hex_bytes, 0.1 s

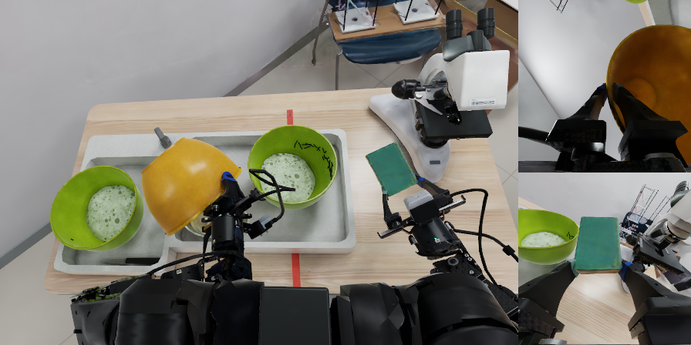R 226 660 278, -26 21 94, 90 -30 32, 55. L -124 597 281, -11 12 99, -68 71 -16, 6. Camera 864, -8 90 43, 100 9 0

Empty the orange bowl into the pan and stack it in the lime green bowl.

800800800800800800DE58108007E88287E0830FFF
